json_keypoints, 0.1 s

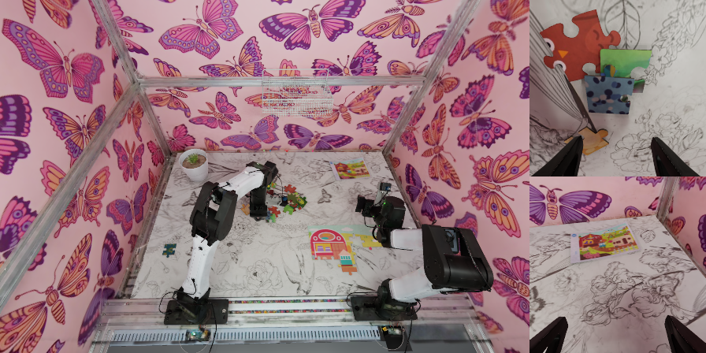R 379 -357 94, 90 -13 -42, -16 -99 -3, 92. L 355 107 44, -3 5 -100, -100 -3 3, 65. Camera -137 90 879, 63 -1 -77, -2 -100 0
{"right": {"points": [271.3, -340.8, 144.6, 388.0, -301.1, 95.8, 370.4, -412.1, 92.8]}, "left": {"points": [358.1, 101.7, 164.2, 312.0, 106.3, 45.6, 397.2, 108.5, 43.2]}}

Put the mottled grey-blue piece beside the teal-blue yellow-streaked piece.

{"right": {"points": [271.4, -340.8, 144.7, 388.0, -301.1, 96.0, 370.5, -412.0, 93.0]}, "left": {"points": [364.3, 94.4, 162.7, 320.6, 95.6, 43.1, 405.6, 94.1, 42.3]}}
